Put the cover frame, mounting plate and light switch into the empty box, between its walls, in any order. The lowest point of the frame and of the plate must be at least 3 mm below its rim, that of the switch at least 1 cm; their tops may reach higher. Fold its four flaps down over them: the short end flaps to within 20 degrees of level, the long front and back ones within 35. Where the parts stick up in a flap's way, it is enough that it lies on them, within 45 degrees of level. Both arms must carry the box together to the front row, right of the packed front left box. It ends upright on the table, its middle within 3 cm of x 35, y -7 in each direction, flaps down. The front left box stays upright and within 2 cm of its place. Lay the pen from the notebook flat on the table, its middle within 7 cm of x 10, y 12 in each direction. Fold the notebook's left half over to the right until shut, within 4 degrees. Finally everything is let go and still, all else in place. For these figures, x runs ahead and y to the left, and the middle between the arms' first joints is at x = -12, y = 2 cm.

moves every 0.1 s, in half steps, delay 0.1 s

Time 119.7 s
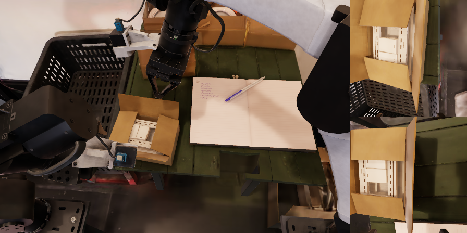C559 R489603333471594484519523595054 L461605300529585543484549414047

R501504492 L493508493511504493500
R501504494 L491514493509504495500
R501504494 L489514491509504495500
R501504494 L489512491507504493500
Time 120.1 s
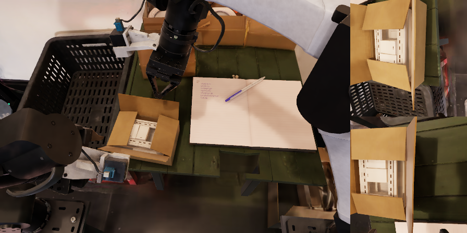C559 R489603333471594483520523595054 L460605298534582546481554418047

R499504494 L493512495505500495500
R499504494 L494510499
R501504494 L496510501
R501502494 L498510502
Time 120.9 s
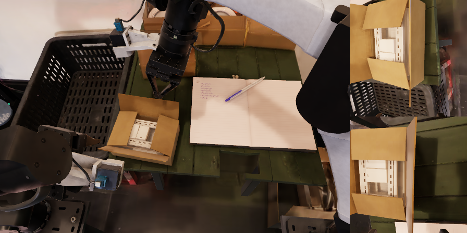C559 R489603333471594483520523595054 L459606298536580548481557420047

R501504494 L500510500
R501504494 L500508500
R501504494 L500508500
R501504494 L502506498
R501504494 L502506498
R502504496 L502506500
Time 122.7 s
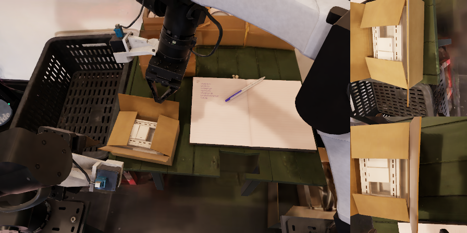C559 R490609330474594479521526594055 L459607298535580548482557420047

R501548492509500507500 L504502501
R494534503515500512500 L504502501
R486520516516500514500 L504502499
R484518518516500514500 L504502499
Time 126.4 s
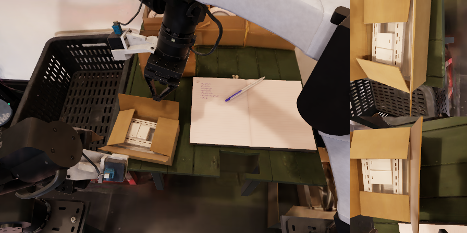C559 R489603331471594483521524595052 L459613303532580550485557419055

L545540528501514496505
L546536522501514494500
L541532513501512492500
L533528508499510492500
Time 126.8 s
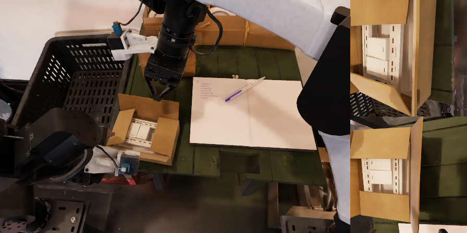C559 R489603331471594483520524595052 L462621307531581550482556419059

L528522504499508492500
L522518503501506492500
L520514501501504494500
L516512500501504494500
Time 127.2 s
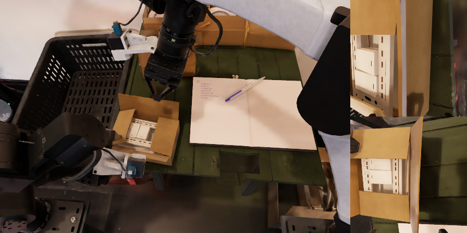C559 R489603331471594483520523595052 L464625308534580549482557420059

L514502500
L510496499
L506480497
L502468496
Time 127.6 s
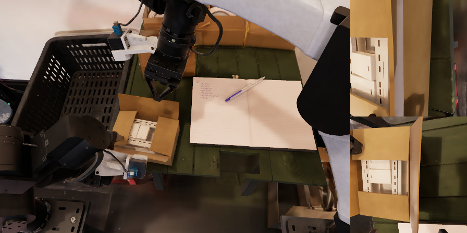C559 R489604331471594483520523595052 L465626308534580549482557420059

L500454488
L503442480
L500440470496502499494
L490446466498498502494
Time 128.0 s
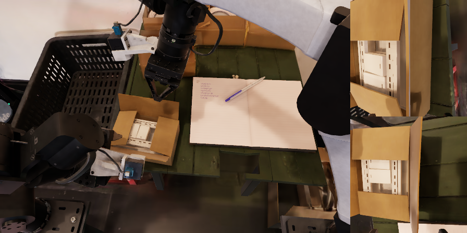C559 R489604331472594483520523595052 L466619305538579548481558421057

L486458472498494504492
L483466478499492504500
L483476492500490502500
L488482498500492500500
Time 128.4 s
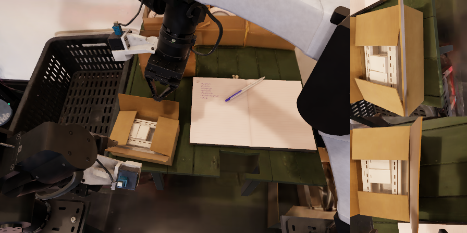C559 R489604331472594483520523595052 L465614300537580547479557420050

L492486503500494500500
L498486504
L501486504
L503484504
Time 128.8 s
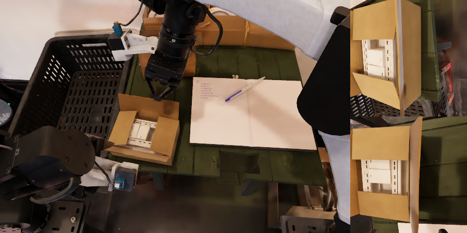C559 R489604331472594483520523595052 L463614300536581547480556420050

L504484502
L504484502
L504484502
L503484504
L505484505
L506486503
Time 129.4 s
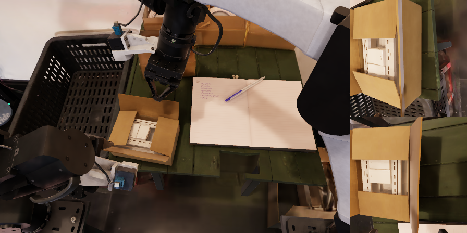C559 R489604331472594483520523595052 L463614300536580547480556420050

L504488502
L504488502
L504490502
L504490502
L504490502
L504490502
L504490502
L504490502
L502492502
L502496502
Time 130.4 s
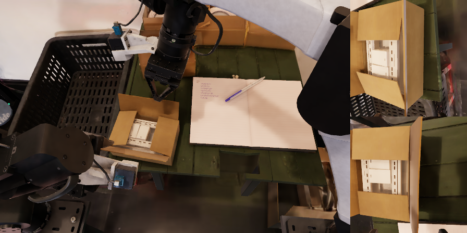C559 R489604331472594483520523595052 L464612300537580548481557420050

hold
hold
R502506498 L499504504
R504514497 L499508508500498500500
R505530495 L502520516
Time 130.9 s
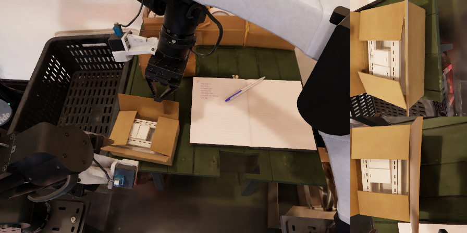C559 R490606331473594481520524595052 L464612301536580548482557420050

R504536497 L505534521500498500500
R498540498505500505500 L508544519
R492542501507500507500 L510546513498506502500
R485536504507500507500 L513534506498508500500
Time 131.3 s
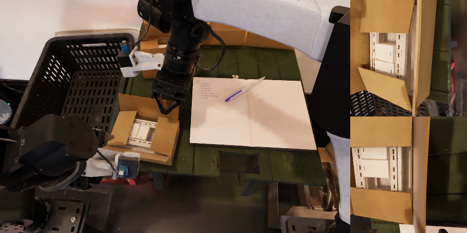C559 R492614328475595480521526594052 L463616305533580551485557419050

R483530506507500507500 L514522502498508498500
R483514508507500507500 L513516496498508498500
R485504506507500507500 L507514495496508499500
R488496502518500502492 L503518494496506501492
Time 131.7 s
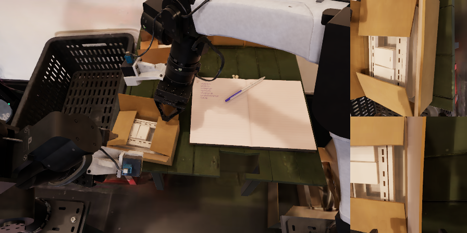C559 R492619328473594481521525595052 L465617306535579551485558420050

R490492499531500498492 L501518492498506502492
R489488494541500495484 L501518492498506502484
R482484498547500496484 L501518492498506502484
R481488506549502496484 L501516494498504502484
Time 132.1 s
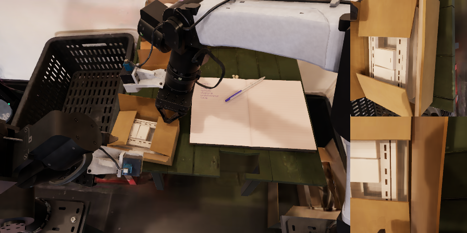C559 R492619325477597494519511598032 L464617306535579551484558420029

R484492512549504494484 L501516492498504500484
R486496512551506495484 L501516492498504500485
R486494512551506495486 L501516494500504502488
R486492512551504497489 L501514494500504500491
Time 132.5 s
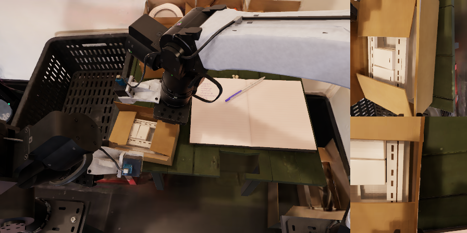C559 R492619324482597515518488598009 L464618306535579550484558420007

R484490512551504497492 L501514494500504500494
R482486502534502500500 L504500501
R482478500522500501500 L504490501
R482456502510498503500 L504468501
